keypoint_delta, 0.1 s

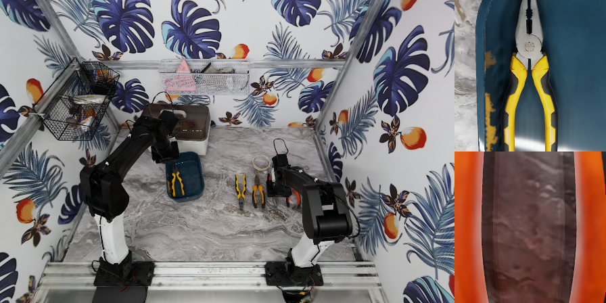R 215 868 438, -1 98 19, 100 2 -1, 44. L -244 722 516, -4 99 15, 97 0 26, 35. Camera 882, 0 79 62, 100 0 0

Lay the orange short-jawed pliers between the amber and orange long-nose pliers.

R500502498492503494516501495 L512532489502501485512503487
